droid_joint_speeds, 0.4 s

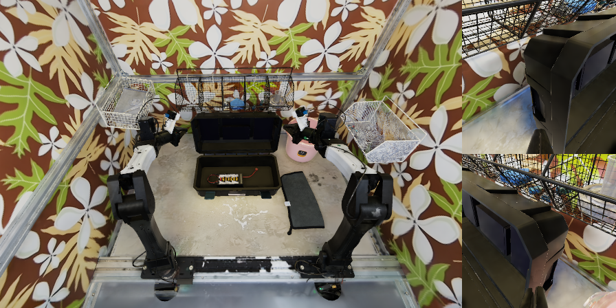R joints -2 105 83 0 -43 -17, 525 -198 266, 69 66 -30, 69 -72 1, 0. L joints 10 109 86 -5 49 18, 532 273 250, 70 -64 -33, -67 -74 4, 0. Camera -110 45 874, 62 1 -78, 0 -100 -2

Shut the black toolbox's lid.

[0.05, 0.26, 0.34, -0.06, 0.04, 0.03, 1.00, -0.10, 0.20, 0.28, -0.03, -0.09, -0.06, 1.00]
